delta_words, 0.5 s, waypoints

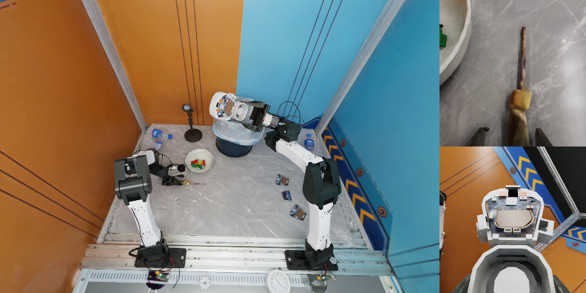R 82 416 506, -90 -41 -11, 28 -77 57, 62. L -191 845 470, 69 72 2, 1 1 -100, 43. Camera 865, 1 77 64, 100 -1 0

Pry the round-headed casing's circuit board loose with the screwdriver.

R right 16 down 71 near 17 tipnear 28 ccw 5 tipright 13 close 41 L right 4 down 4 near 6 tipnear 1 ccw 1 tipright 1 open 1
